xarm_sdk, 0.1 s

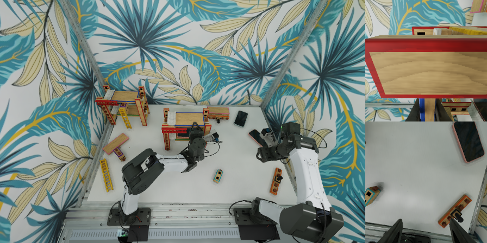R 232 -351 197, 30 5 -95, 17 -98 0, 64. L 393 -16 229, 100 3 1, 1 0 -100, 16. Camera -114 65 896, 62 -2 -78, -1 -100 2
right.set_servo_cartesian([232.2, -350.9, 196.9, -180.0, -18.0, 10.1])
right.set_gripper_position(587)
left.set_servo_cartesian([393.5, -16.1, 229.1, -89.3, 0.0, -88.5])
left.set_gripper_position(144)

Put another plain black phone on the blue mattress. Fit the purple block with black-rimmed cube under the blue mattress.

right.set_servo_cartesian([232.2, -351.0, 196.9, -180.0, -18.1, 10.1])
right.set_gripper_position(591)
left.set_servo_cartesian([393.5, -16.0, 222.5, -89.3, 0.1, -88.7])
left.set_gripper_position(0)
